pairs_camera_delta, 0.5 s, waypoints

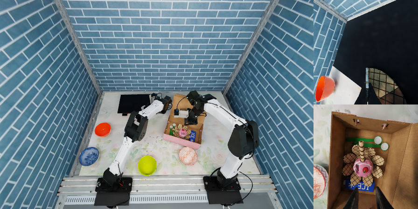R 190 119 863, -29 59 76, 14 -76 64, 27. L -88 28 1001, -70 -3 71, 70 18 69, 2. Camera 889, 1 -64 -77

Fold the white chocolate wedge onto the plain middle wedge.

R: position x=+0 y=+0 z=+0 rotation rx=-0.1 ry=+0.0 rz=-0.1 grip=+1 | L: position x=-8 y=+4 z=-4 rotation rx=-2.3 ry=-2.3 rz=+0.5 grip=-2
